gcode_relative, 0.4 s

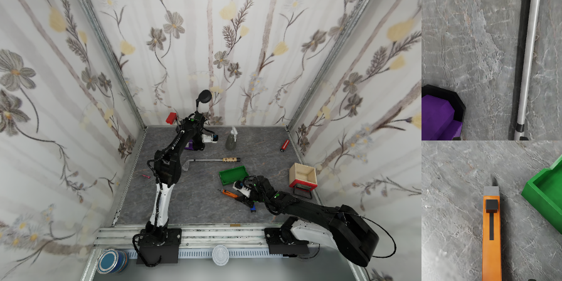R 189 -91 55, 30 64 -71, 92 -40 2, 45. L 462 115 132, 16 -20 -97, -99 -5 -15, 37. Camera -112 73 897, 63 -2 -78, -1 -100 1

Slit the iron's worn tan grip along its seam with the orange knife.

T1 G91 G1 X-1.4 Y-0.4 Z-0.1 A1.1 B0.5 C-1.0 S44.2
T2 G91 G1 X-6.6 Y3.4 Z-2.7 A-2.5 B3.6 C-1.9 S36.4
